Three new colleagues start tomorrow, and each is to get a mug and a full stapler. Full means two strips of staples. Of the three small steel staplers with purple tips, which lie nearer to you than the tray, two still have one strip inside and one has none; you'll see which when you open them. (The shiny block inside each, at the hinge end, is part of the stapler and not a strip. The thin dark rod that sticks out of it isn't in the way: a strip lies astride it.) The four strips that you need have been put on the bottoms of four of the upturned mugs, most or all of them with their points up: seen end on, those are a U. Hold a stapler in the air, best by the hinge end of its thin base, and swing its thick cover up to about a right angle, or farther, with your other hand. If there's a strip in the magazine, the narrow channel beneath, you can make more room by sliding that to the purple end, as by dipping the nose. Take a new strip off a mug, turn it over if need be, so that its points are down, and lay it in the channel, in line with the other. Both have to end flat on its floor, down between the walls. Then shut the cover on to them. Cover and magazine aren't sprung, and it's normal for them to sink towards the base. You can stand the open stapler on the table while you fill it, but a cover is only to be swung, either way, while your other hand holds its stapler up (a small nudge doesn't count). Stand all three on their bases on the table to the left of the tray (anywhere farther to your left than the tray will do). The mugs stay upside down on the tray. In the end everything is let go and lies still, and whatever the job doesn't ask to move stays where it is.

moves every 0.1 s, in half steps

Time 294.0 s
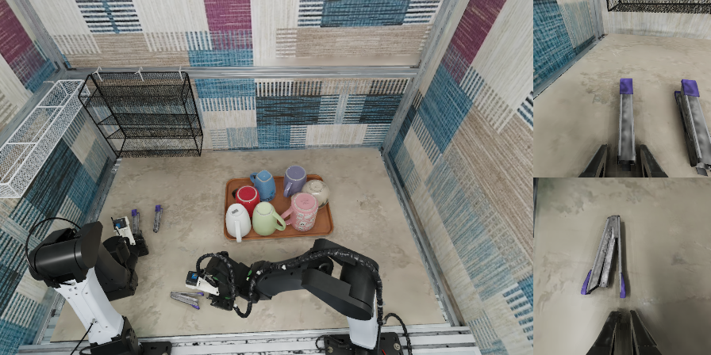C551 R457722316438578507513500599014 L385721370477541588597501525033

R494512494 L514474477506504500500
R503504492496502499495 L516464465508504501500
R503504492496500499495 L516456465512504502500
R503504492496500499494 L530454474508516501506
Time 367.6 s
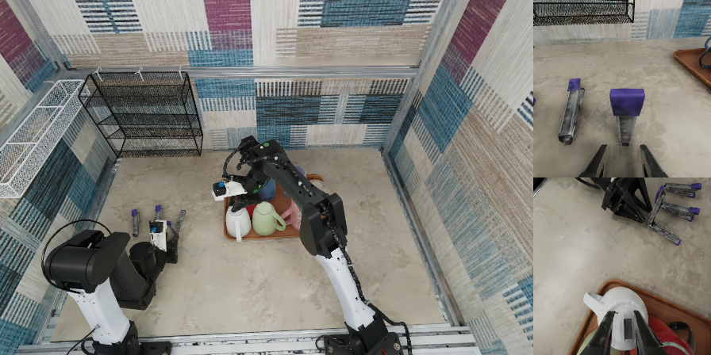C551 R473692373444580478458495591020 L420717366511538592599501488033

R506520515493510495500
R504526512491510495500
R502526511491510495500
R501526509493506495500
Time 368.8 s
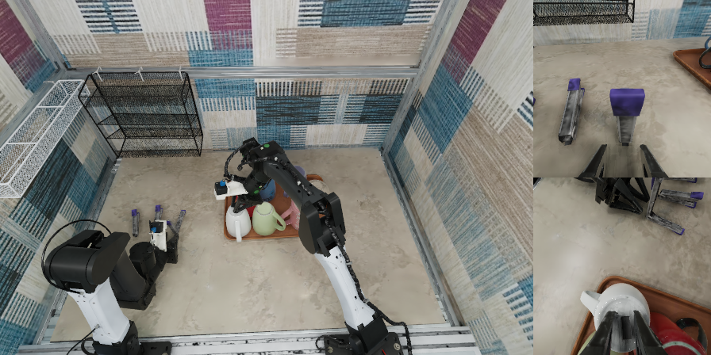C551 R474696374445580477463501593020 L420717366511538592599501488033

R501490504
R499492502
R499494502
hold
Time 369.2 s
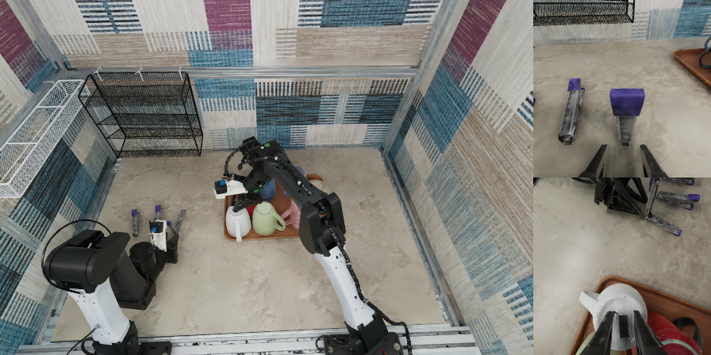C551 R474695375444580478463500593020 L420717366511538592599501488033

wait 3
R503502499
R503506499
R503510499
R503514499499498497500
R503510499
R502506501
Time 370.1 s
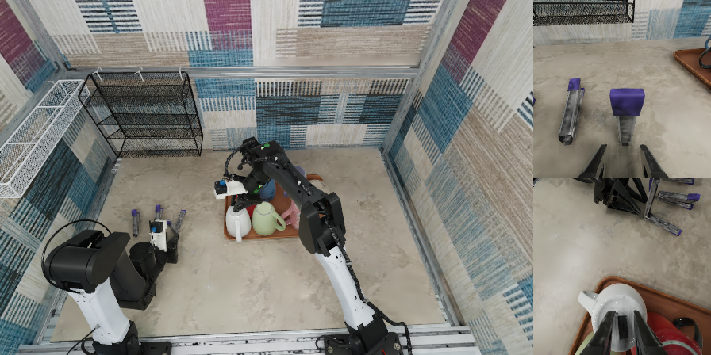C551 R474695375444580478463500593020 L420717366511538592599501488033

R503508499
R503512497
R503514497
R503514497
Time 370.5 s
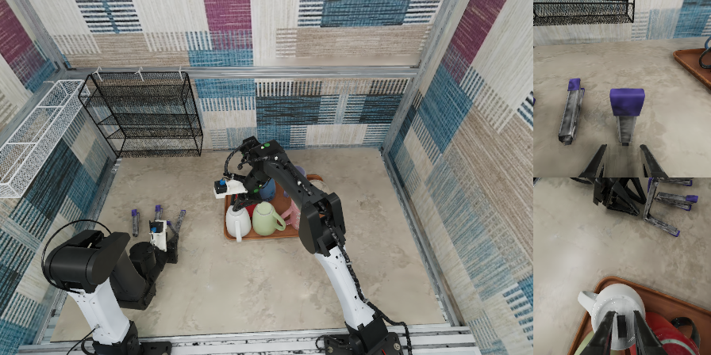C551 R474695375444580478463499593020 L420717366511538592599501488033

R503514497
R503510499
R503506499
hold
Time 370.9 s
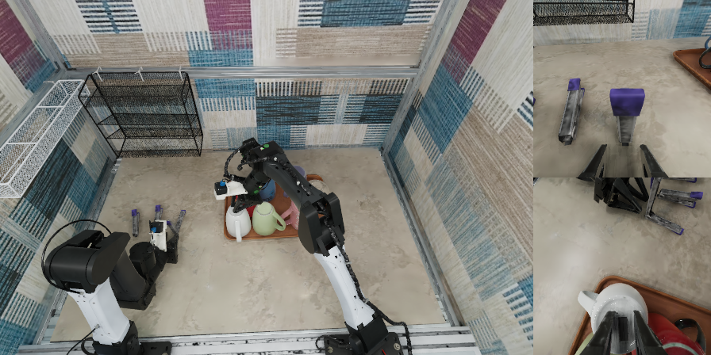C551 R474697375445580477462501593020 L420717366511538592599501488033

hold
hold
R502504501500500500496
R502506501
R502506501
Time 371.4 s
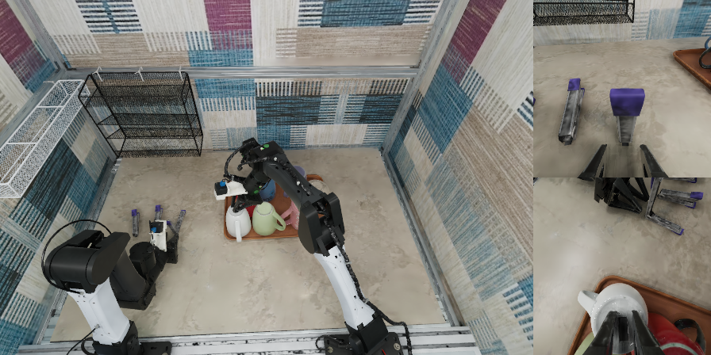C551 R474697375445580477462500592017 L420717366511538592599501488033

R503506499
R503506499498500499495
R503506499498500499495
R503506499498500499495
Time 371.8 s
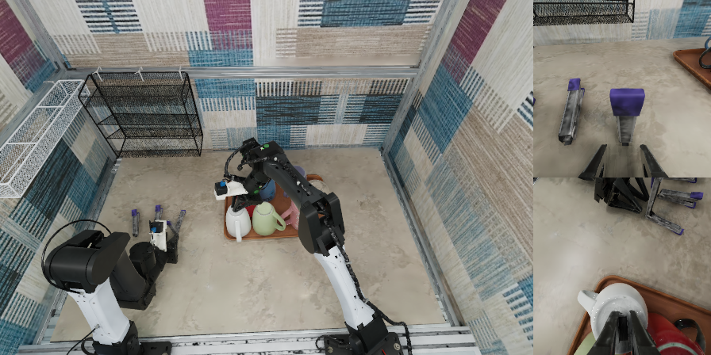C551 R474697375445580477462500592012 L420717366511538592599501488033

R501506498498500499495
R501506498498502499495
R501506496499500497495
R501506496499500497495
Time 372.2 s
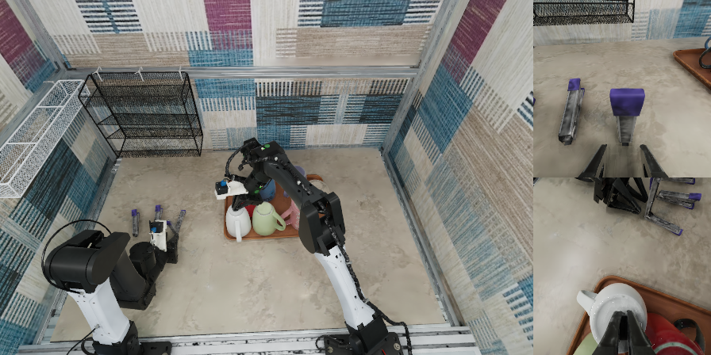C551 R474697375444579477462500592008 L420717366511538592599501488033

R501506496499500496495
R503504499499502496495
R502504501499502497508
R504504501
R504504501
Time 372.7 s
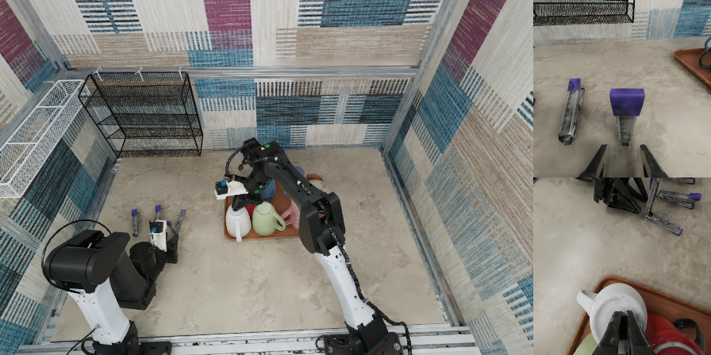C551 R474697375444579477462500592008 L420717366511538592599501488033

R502504501
R502504501
R502504501
R502504501
R502504501
R502504501
R502504501
R502504501
R502504501
R502504501
R504492501503500499500
R506480502504502499500
R506466502506504502500
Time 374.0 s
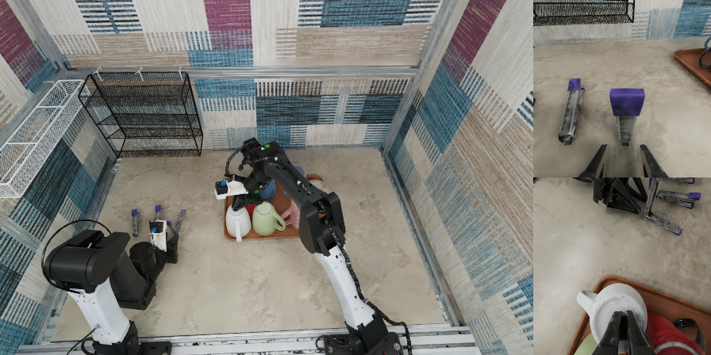C551 R474697375444579477462500593008 L420717366511538592599501488033

R506454502508506503500
R504456501508504503500
R499456502507502505500
R497456501508500507500
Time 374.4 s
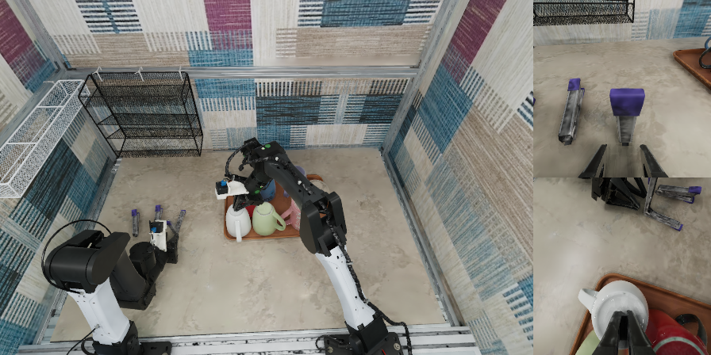C551 R475697375445581478465501593008 L420717366511538592599501488033

R497456501508500507500
R497456501508500507500
R497456501508500507500
R496456501507500509500
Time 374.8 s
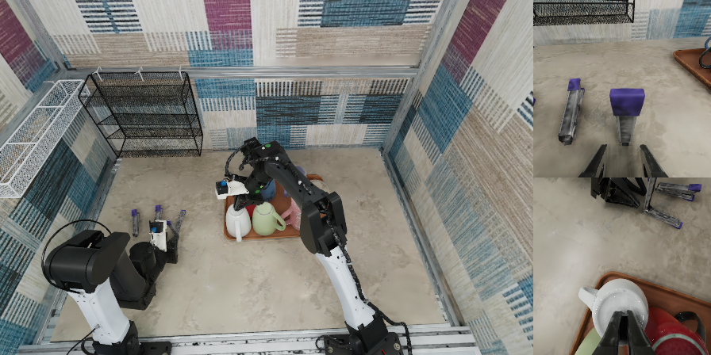C551 R476696375446582479465501594008 L420717366511538592599501488033

R494458500506498508500
R492464499503498510500
R492476499502498507500
R492488497500498506500
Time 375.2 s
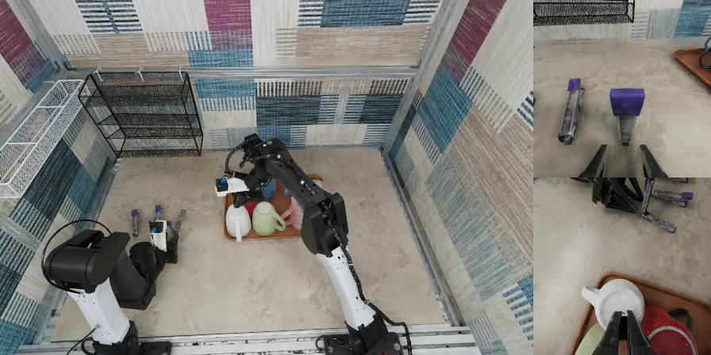C551 R476692375445581481465499594008 L420717366511538592599501488033

R492492497500498506500
R494492498500498506500
R494494500
R494498500
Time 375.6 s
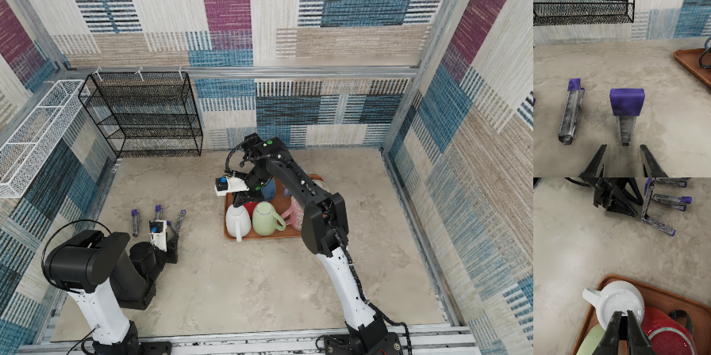C551 R475691375444580480465499594008 L420717366511538592599501488033

R496500501
hold
hold
hold
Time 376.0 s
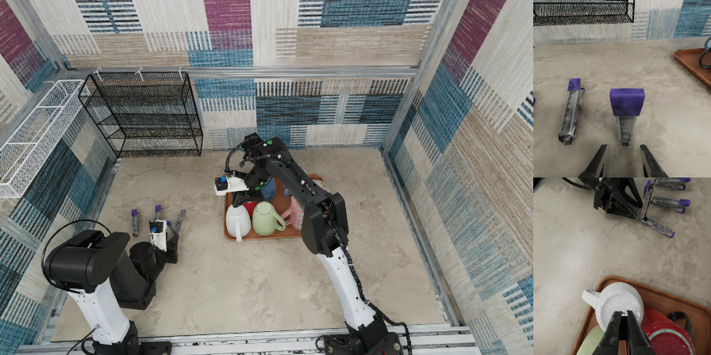C551 R475691375443580480465498594008 L420717366511538592599501488033

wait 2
R502504501
R502504501
R503504499
R497486501501502503500 L511504491492504493495
R493468502504504508500 L522510480484506486495
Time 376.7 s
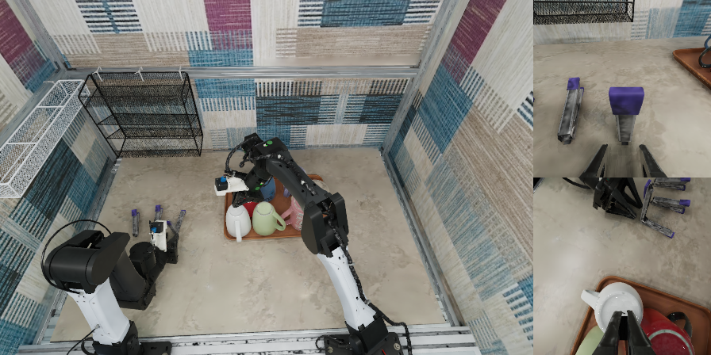C551 R475691375443580480464497593008 L420717366512539591599500487030

R490446499496512518500 L531502473481508476495
R490430492488522528500 L536494468478510471495
R494438487475528529500 L543490466476510464495
R497450490469532529500 L546490465475510462495
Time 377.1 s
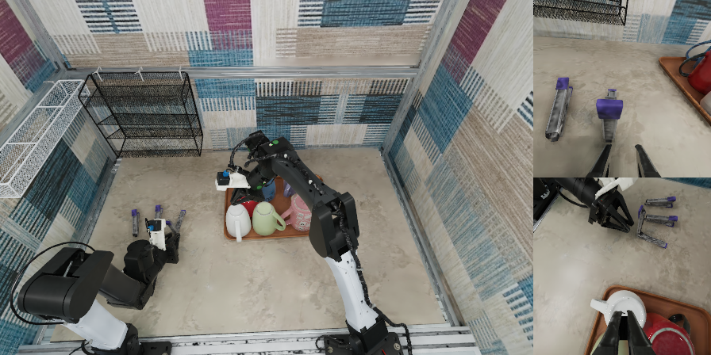C551 R474683372434572481472500596008 L425712363521539589598486483024

R495462496467534529500 L549492462474512459500
R494474494463534527500 L547492463474512459500
R492470493464534530500 L548486466476510460500
R491462497466532531500 L550480466476510460500
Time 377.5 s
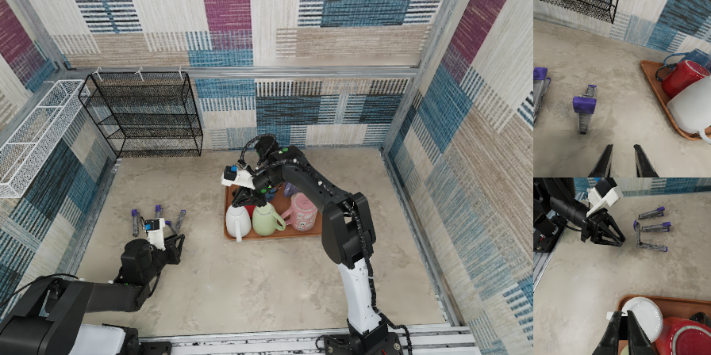C551 R475682368423561480488516598008 L431707359533540585592466481022

R492458499468532531500 L549476468478512459500
R492458504468532531500 L547470474480510459500
R494462500468532531500 L548466478480510459500
R493460502468532531500 L550462479483512458500
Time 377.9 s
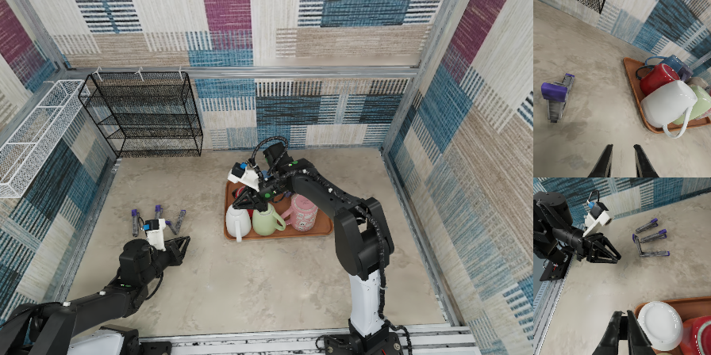C551 R476679364414548484500532595008 L438702355545539581583447480022

R495460502467534533500 L547456480485512459500
R494456504469534534500 L548456478485512459500
R496456505469534534500 L550452479485512459500
R497452508469534534500 L549448481487510457500
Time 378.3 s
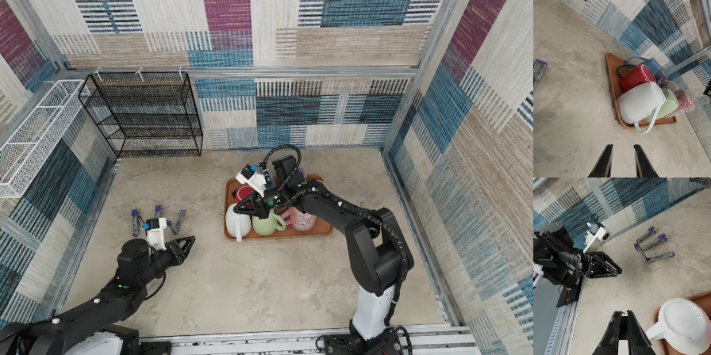C551 R477677360407535491511550586008 L444696352555533576570431480022

R497454508467536533500 L547448480487510457500
R498454506465536533500 L545446480487510457500
R498454506465536533500 L544444482487510457500
R499456508467540533500 L544442482489510458500
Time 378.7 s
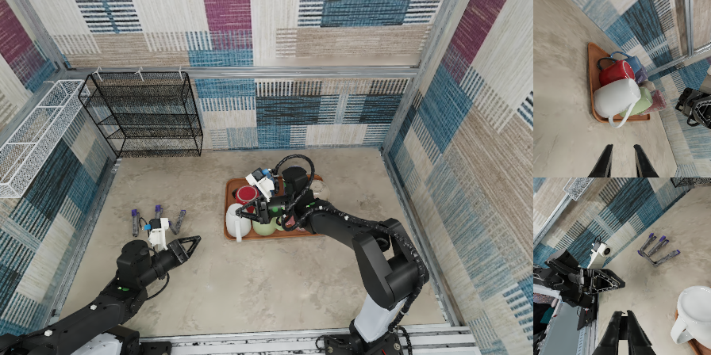C551 R479675357403523500516569571008 L450691348564527572554418482022

R497456508467540533500 L544438482489510458500
R498456506467540533500 L544432483492510457500
R500452506469542536500 L543426485494510456500
R502452507469542536500 L543426485497510454500
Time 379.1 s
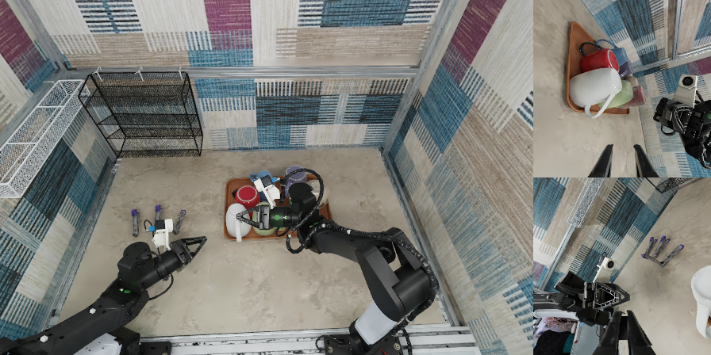C551 R479674352402514511518584551008 L457686345572519567537408487022

R502452507471542536500 L544424483497510453500
R504452508470544538500 L542424483497508453500
R507454509470544538500 L540432482492508455500
R511456510467544539500 L538438481490508456500
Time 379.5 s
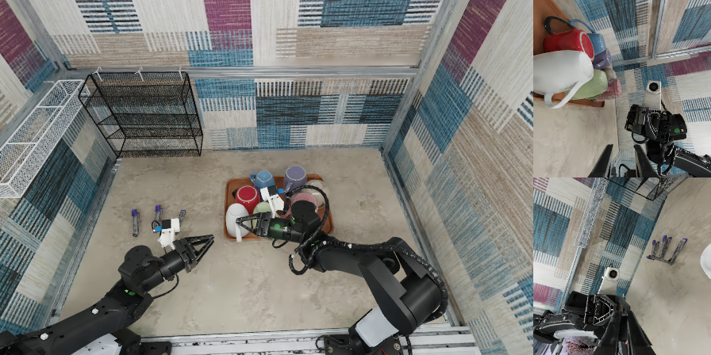C551 R479673348403507524514594531008 L464677341579506562516402489022

R513454511469546540500 L540450488488508460500
R513456511467546539500 L544458494486508466500
R515462512471544536500 L544466507490506475500
R516466516474540533500 L540462514493504483500
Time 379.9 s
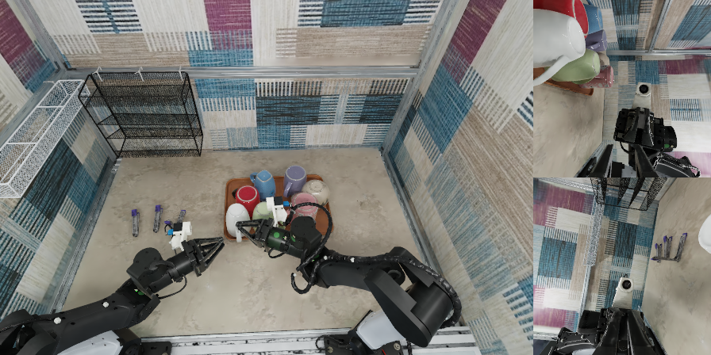C551 R479672345407502538507599511008 L472677339582503556504400500022

R516472520478536528500 L535456523500502487500
R514472520483532524500 L527460520503502491500
R511478518492524518500 L516468514503500492500
R509484518495518513500 L509474510505498493500
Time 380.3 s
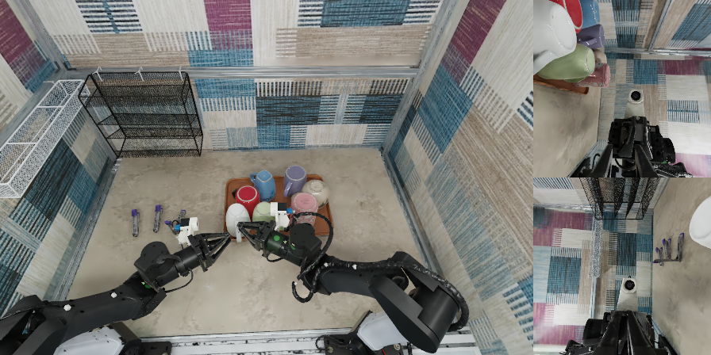C551 R480672345411501545502600501008 L475675342583502555501400502022

R507494517497514508500 L504472506506498494500
R504496514498512506500 L504472506506498494500
R502502513497510501500 L504474506506498496500
R502506513496510501500 L504474506506498496500
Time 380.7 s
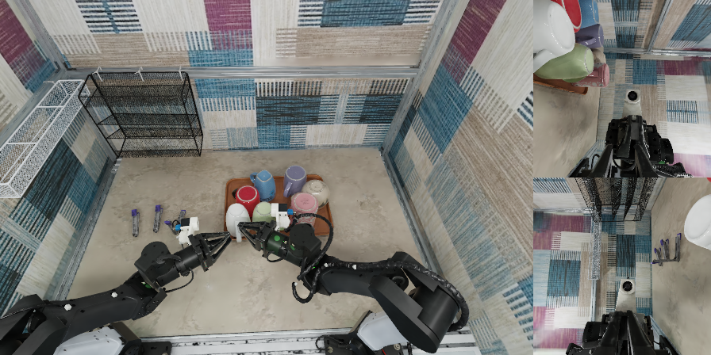C551 R480673345412503547502600498008 L476675342583501555501400502022

R502502511497510501500 L502476505506498496500
R502496513501510504500 L501484503
R502492513502510505500 L500490500
R502490513502510505500 L500492500
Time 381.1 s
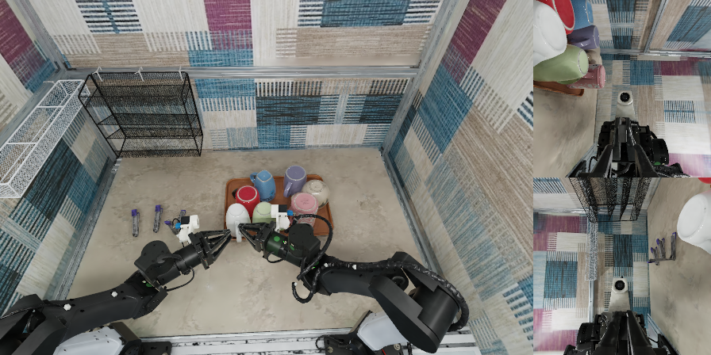C551 R480674345412505547504600496008 L476673342583500556499400500022

R502490513502510505500 L500494500
R502488513502510505500 L500496500
R502490511502508505500
R501490509502506505500
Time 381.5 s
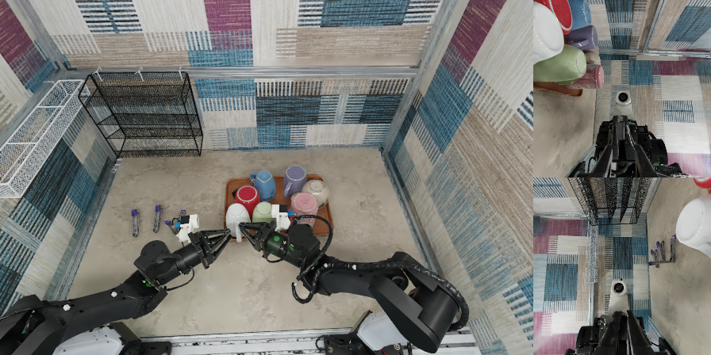C551 R481674346413504549503600496008 L476672342583499556499400499022

R500490506503504503500
R499494504
R497498503
hold
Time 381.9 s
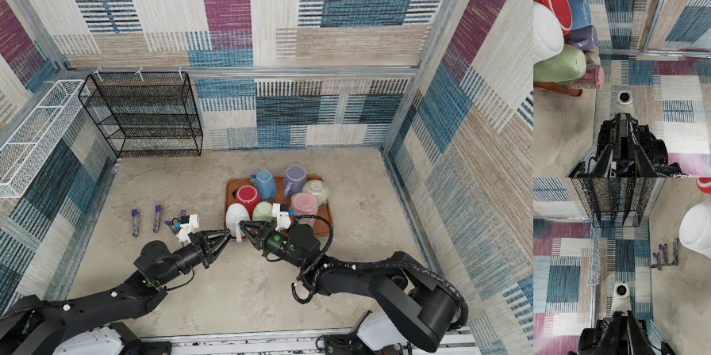C551 R481673347414503551502600497008 L476672342583499556499400499022

hold
R498496499
R498494499
R498494499
R498494499 L509502499498504499500
R498494499 L519502500497506501500
R498494499 L527504503497508501500
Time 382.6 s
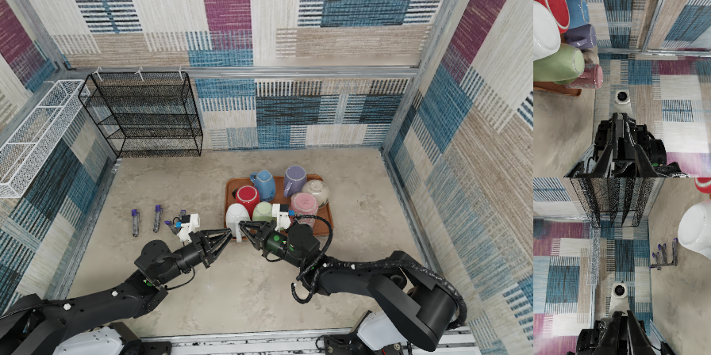C551 R481673347414503551502600497008 L477671343583498555498400499022

R498496499 L528508505495508502500
L523512506494506504500
L518512502495504502500
L518512504497504503500
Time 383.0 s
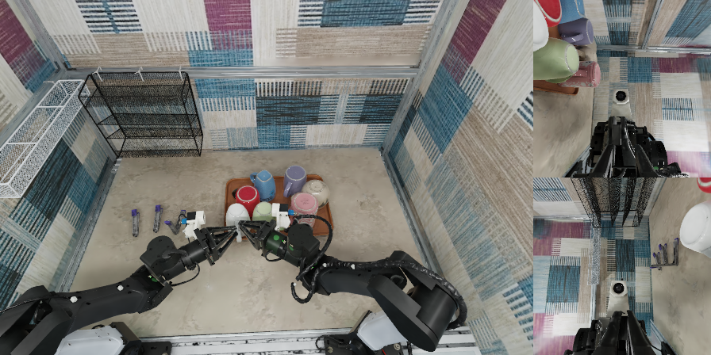C551 R480673347414503551502600497008 L481671344584498554498400500022

L517518506494504504500
L518514508496504505500
L515508505
L510512501
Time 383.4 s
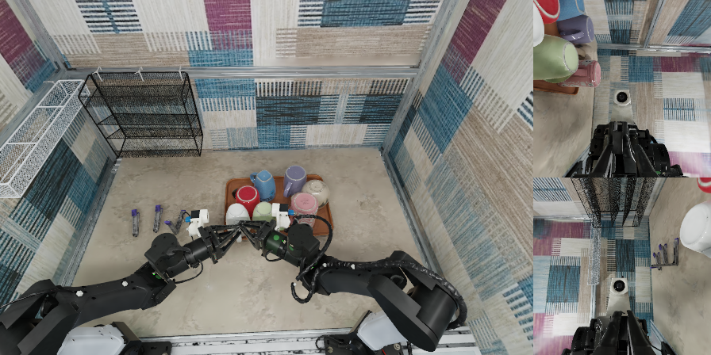C551 R480673347414503551502600497008 L482671345585499553499400500022

L506516500496502505500
L504516499496502505495
L504518499496502505495
L504516499496502505495
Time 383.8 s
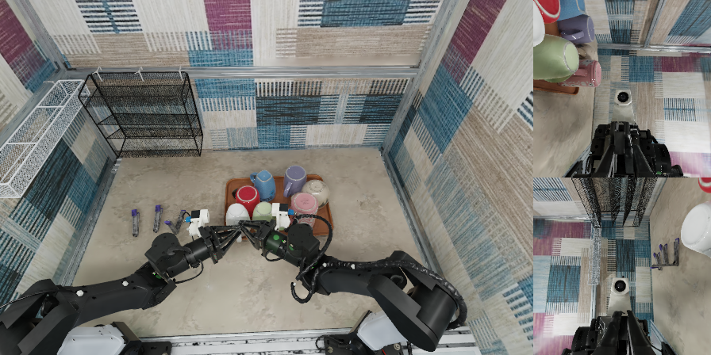C551 R480673347414503551502600497008 L483671345585500553499400501017

L504514499497502503495
L504510499497502503495
L503510499497502503495
L503510499497502501495
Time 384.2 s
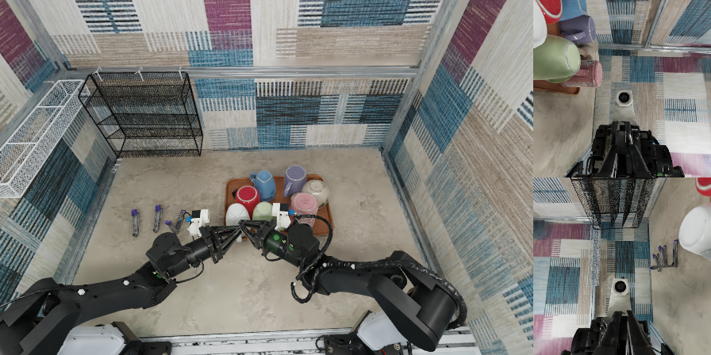C551 R481673347414503552502600497008 L483672345585500553499400501013

L503508499499502502495
L503508499497502501495
R499498496 L501506496497502501508
R498498495 L501500496500502500495
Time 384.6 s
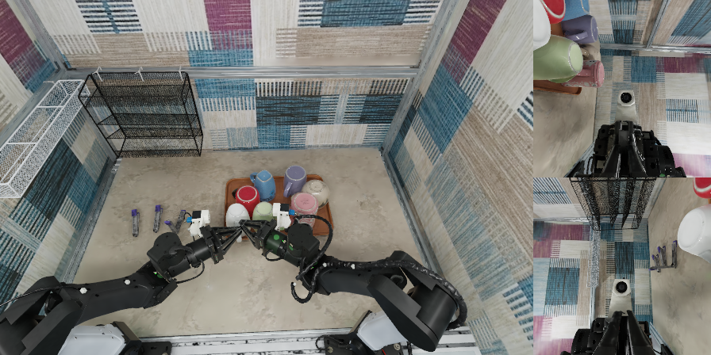C551 R481673347415504552502600497007 L483673345585501553500400502008

R498498495 L501500496500502500495
R498496495 L501500496500502500495
R498496495 L501500496500502500495
R498498495 L501500496500502500495
R498496495 L501500496500502500508
R498498495
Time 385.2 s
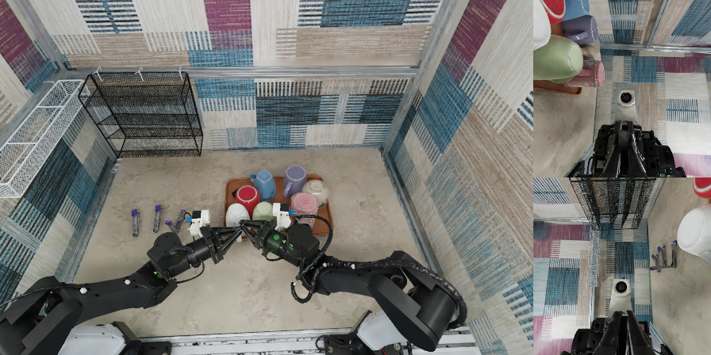C551 R481673347415504552502600497007 L483673345585501553500400502007

R499498496
R499498496
R499498496
R499498496
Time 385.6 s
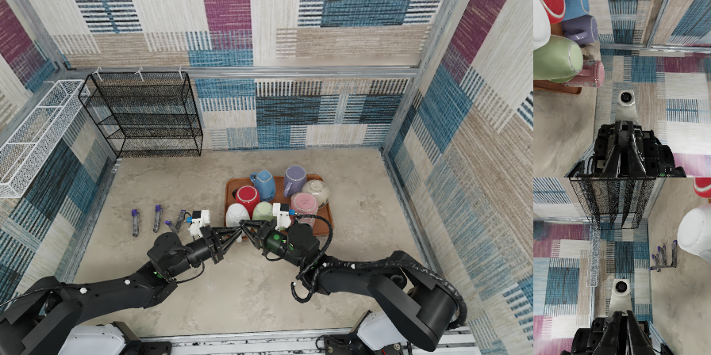C551 R481673347414504552502600497007 L483673345585501553500400502007

R499498496
R499498497501498503514
R499498497501498503513
R499498497501498503508
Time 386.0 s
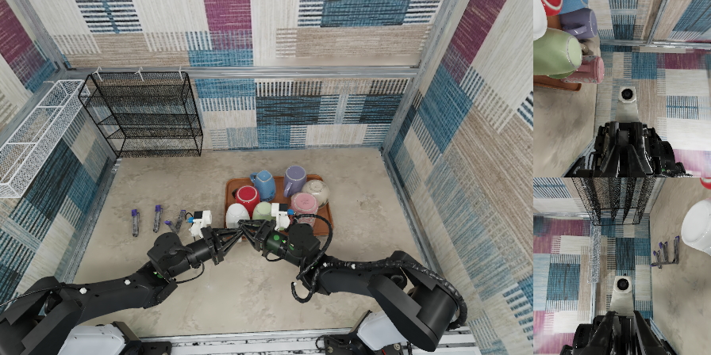C551 R480673346413503548502600497020 L484673344587501550500400502007

R502500505 L495500507
R505500510500508500500 L492500510500492500500
R505500510500508500500 L492500510500492500500
R505500510500508500500 L493500508500494500500
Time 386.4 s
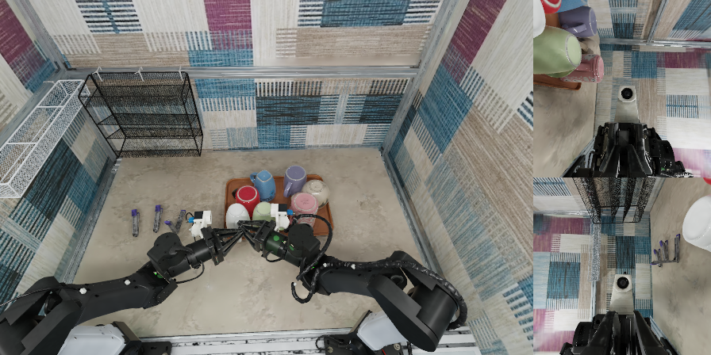C551 R480673346412503548502600498020 L484672344587501550500400502007

R505502510500508500500 L493502508
R516502503500508500500 L495502509
R527502496499506502500 L495502507
R536502489499506502500 L480502497500494500500
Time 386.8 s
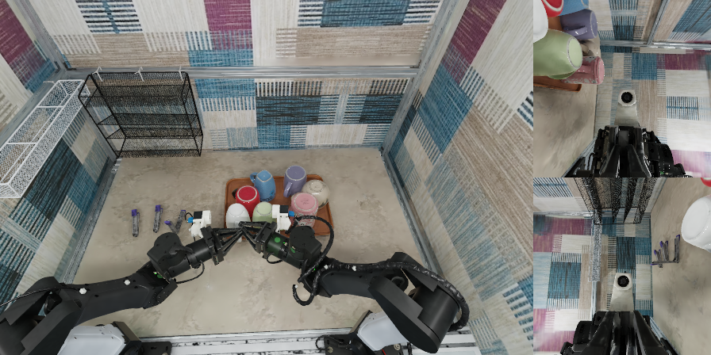C551 R481673344413502549501600498020 L484673344586501551500400502007

R540500488499506502500 L465500484501494498500
R527494490511502499508 L461520484494502511500
R513494492518496496508 L462538493486510523500
R504502495529492489505 L459548509481518536500
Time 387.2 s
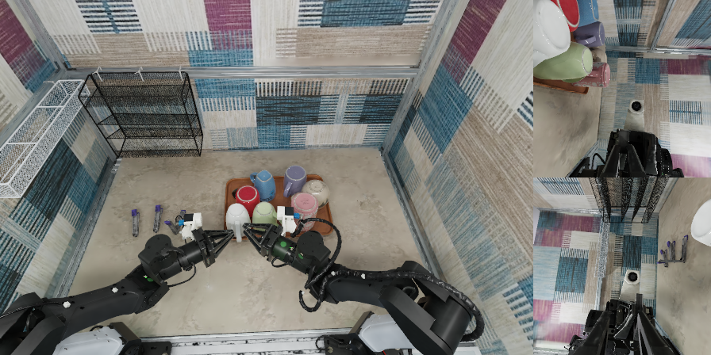C551 R484669341412495548498600506028 L477675344584508553506400505007

R498506493539490484500 L458552511479526543500
R496514492544488477500 L452544511479528548500
R494522492545488473500 L449550501476530551500
R494522492547488474500 L448552499478530552500
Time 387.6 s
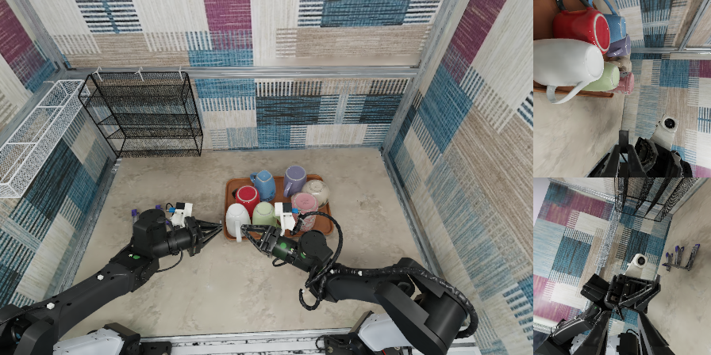C551 R483667339409490540502596529028 L467679351582531548529405513007

R494524492547488474500 L445550500480530552500
R492526493548488472500 L443552506482530553500
R494524494548488472500 L440548507484528552500
R491522495547488474500 L440544507486528552500
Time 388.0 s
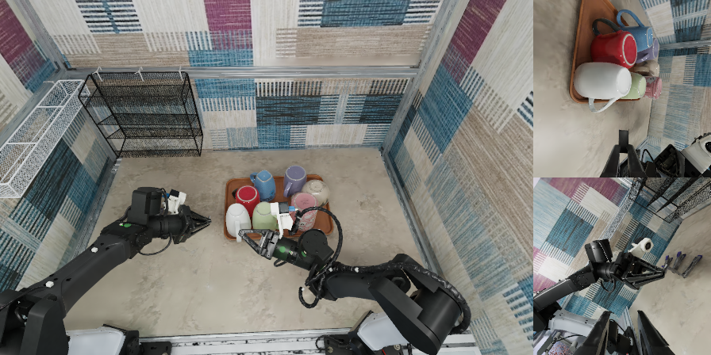C551 R482668337406490532508585552028 L458684357574555539554417514007

R491520497547488474500 L440540509486528552500
R490518499547488474500 L436540514488528553500
R489514501547488474500 L433540517488526553500
R489518501545488473500 L429540516485524554500
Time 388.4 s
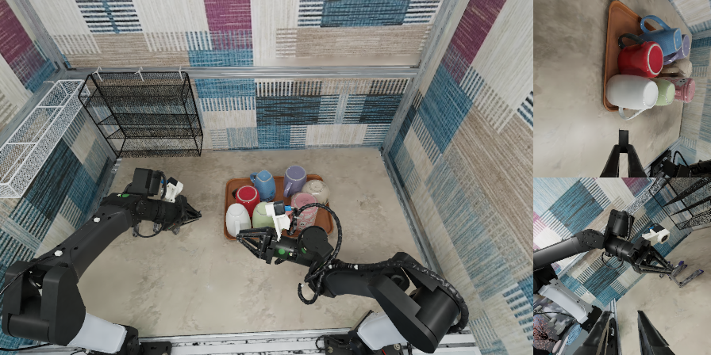C551 R481667335403490523510567574028 L449687364561573531575434509007

R489526501543488473500 L428538518485524554500
R491528501541488472500 L428536519485522554500
R491528501540488469500 L426538519484522554500
R491528501540488469500 L426538519484520554500
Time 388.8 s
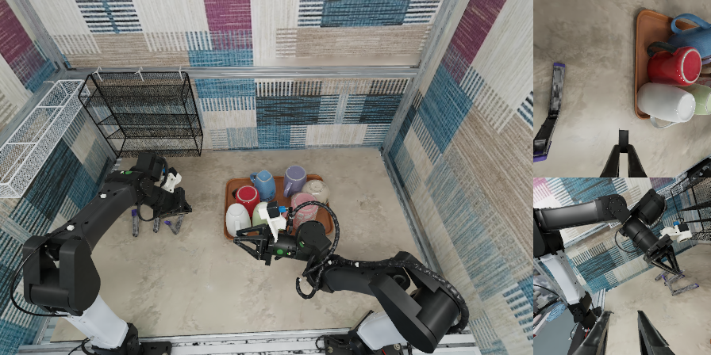C551 R479667334401493514510544589028 L439691371541588524590457503007

R494528500540488469500 L423536520482518553500
R496526499540488471500 L423536520482518553500
R496526499540488471500 L423534520482516553500
R496520499540488471500 L427538521480516550500
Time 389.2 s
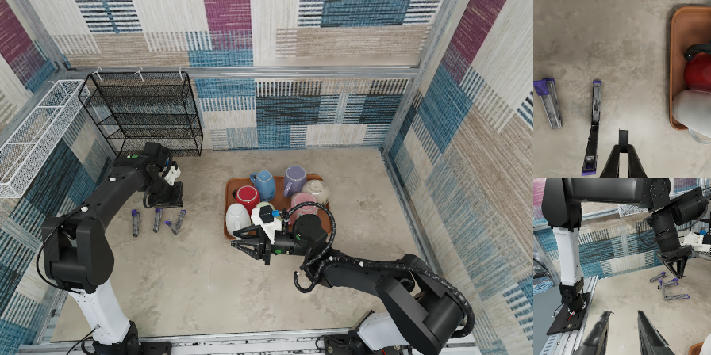C551 R478667332400499508507523597028 L431694378522596519598479496007

R496518499541488472500 L431540521479516548500
R499514502529492478500 L449560508475514536500
R502516505516496484500 L465572492471510524500
R506520508502500488500 L477576481470506513500
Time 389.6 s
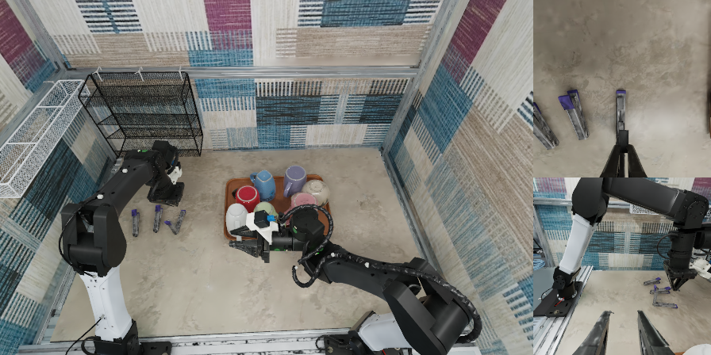C551 R477665332400504503503499600028 L423703383503599510599498489007

R505518510495502490500 L487552483477502507500
R505516510493502491500 L491540484482500504500
R505516510490502492500 L493534483482500502500
R505516510488502492500 L494536481483500500500
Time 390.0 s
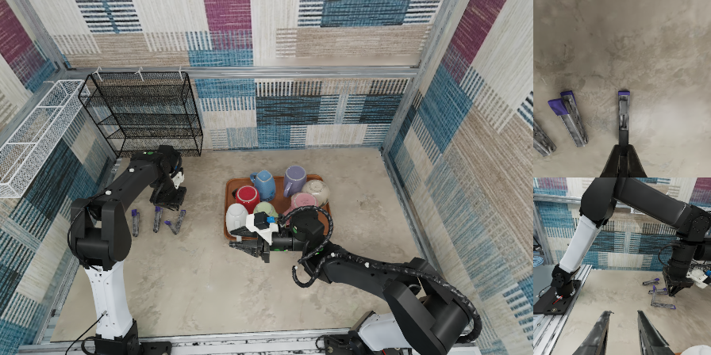C551 R477665332400504503503496600028 L423709383501600505599500488007

R505516510488502492500 L495540479481498500500
R505516510488502492500 L495536479481498500500
R505516510488502492500 L495534479483498500500
R502514507490500492500 L495534479483498500500
